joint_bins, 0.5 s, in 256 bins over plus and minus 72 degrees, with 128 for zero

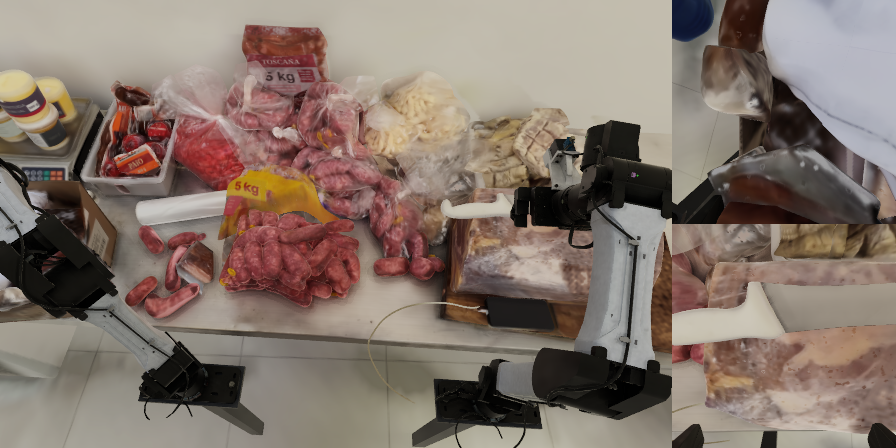R joints -12 77 97 -84 -5 -11, 275 -355 306, 43 0 -90, -1 -100 0, 94. L joints 52 108 103 -83 -19 -57, 179 630 186, -24 24 -94, 93 34 -15, 68. Camera -159 -8 914, 54 4 -84, 6 -100 0

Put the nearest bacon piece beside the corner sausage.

128 128 128 128 128 128 254 128 128 128 127 128 128 152
